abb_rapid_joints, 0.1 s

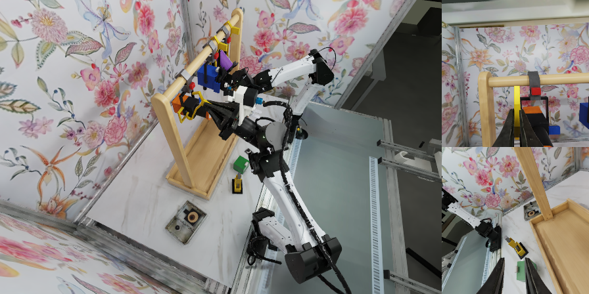R joints 24 79 55 -11 -61 0, 254 -28 259, 0 96 -27, 85 -14 -51, 26. L joints -48 55 58 28 -42 25, 267 172 524, 92 -2 39, -1 -100 -4, 8. Camera 92 508 883, 22 -52 -83, -92 -38 -1
T_ROB_R: MoveAbsJ [24.1,78.9,55.1,-10.9,-61.5,0.3], vmax, fine, tool0;
T_ROB_R: g_MoveTo 26.1;
T_ROB_L: MoveAbsJ [-48.0,55.2,58.4,28.2,-42.2,24.8], vmax, fine, tool0;
T_ROB_L: g_MoveTo 7.6;

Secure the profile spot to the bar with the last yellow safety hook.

T_ROB_R: g_MoveTo 26.2;
T_ROB_L: MoveAbsJ [-45.4,55.1,58.0,28.2,-39.5,21.5], vmax, fine, tool0;
T_ROB_L: g_MoveTo 0.0;
